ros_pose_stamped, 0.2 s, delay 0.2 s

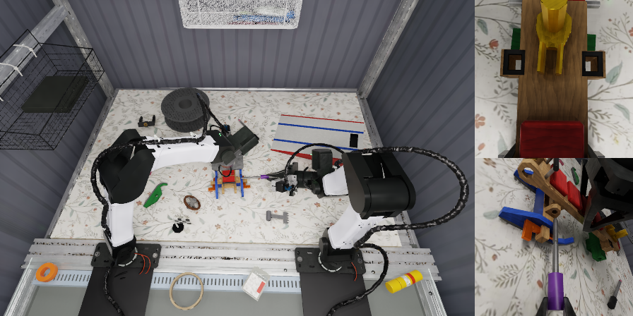R 259 -138 49, 27 89 -35, 70 6 71, 12. L 314 11 56, 49 4 -87, 9 -100 0, 48. Camera -189 -47 818, 56 3 -83, 3 -100 -1
right_pose: {position: {x: 0.2587, y: -0.1376, z: 0.0487}, orientation: {x: -0.398, y: -0.720, z: -0.556, w: 0.117}}
right_gripper: {position: 0.0121}
left_pose: {position: {x: 0.3143, y: 0.0106, z: 0.0559}, orientation: {x: -0.967, y: -0.044, z: -0.251, w: 0.009}}
left_gripper: {position: 0.0479}

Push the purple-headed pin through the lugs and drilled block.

right_pose: {position: {x: 0.2576, y: -0.1307, z: 0.0491}, orientation: {x: -0.398, y: -0.721, z: -0.554, w: 0.122}}
right_gripper: {position: 0.0000}
left_gripper: {position: 0.0047}
